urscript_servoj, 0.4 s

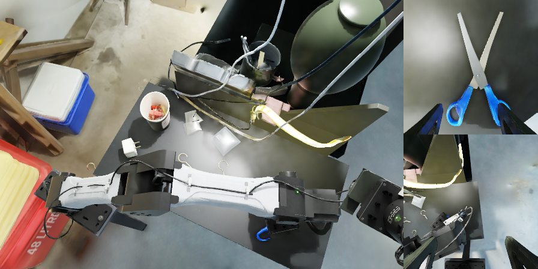R joints -13 76 97 -84 -7 -11, 271 -301 318, 46 1 -89, 0 -100 -1, 92. L joints -64 143 126 -65 -3 -15, 232 -199 35, 11 -9 -99, -75 -66 -2, 72. Camera 65 -83 807, 31 18 -93, 50 -87 0
servoj([-0.2197, 1.3305, 1.6972, -1.4689, -0.1171, -0.1870]) # right
rq_move(0) # right
servoj([-1.1177, 2.4947, 2.1926, -1.1328, -0.0580, -0.2687]) # left
rq_move(56) # left

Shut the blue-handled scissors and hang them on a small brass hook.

servoj([-1.1225, 2.4989, 2.2033, -1.1309, -0.0466, -0.2619]) # left
rq_move(58) # left
